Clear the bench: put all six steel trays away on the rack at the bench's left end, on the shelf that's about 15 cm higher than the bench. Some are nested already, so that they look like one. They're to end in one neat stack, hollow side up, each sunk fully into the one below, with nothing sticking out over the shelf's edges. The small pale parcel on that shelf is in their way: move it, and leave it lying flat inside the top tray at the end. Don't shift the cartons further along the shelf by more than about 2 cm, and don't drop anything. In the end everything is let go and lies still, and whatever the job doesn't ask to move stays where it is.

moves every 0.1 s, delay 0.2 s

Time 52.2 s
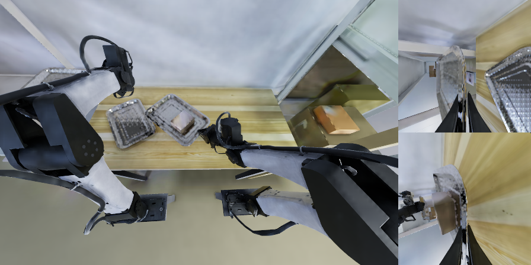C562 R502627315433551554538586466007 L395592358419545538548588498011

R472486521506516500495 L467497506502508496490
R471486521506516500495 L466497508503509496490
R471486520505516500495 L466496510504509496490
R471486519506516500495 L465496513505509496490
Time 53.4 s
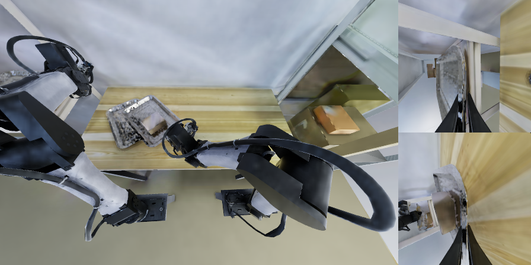C562 R464628313441554560538584461007 L356591353420548536549587496011

R471488515507516501495 L461502515505508498490
R470488515506515502495 L461504515505508498490
R469488514506515502495 L461506515505508498490
R468488513506514502495 L463508515506509498490
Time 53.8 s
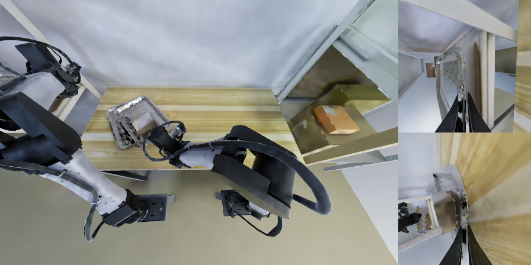C562 R451630312444555562537584460007 L342592352419548533550587496011

R468487512506514502495 L466508514506509498490
R481486513507513502495 L478505516506509498490
R484485514507513502495 L490501518507510498490
R486486515507513502495 L499498521507511499490
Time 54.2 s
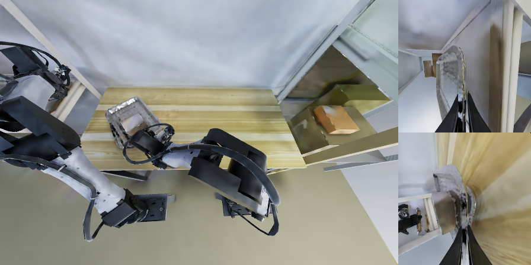C562 R438631310445555563536583458007 L330595350418549531550587496011

R484486515507513502495 L501495523508511499490
R489486514506512502495 L501495522508511499490
R492486513506511501495 L501495522508510499490
R495485515507511502495 L502497519507510499490
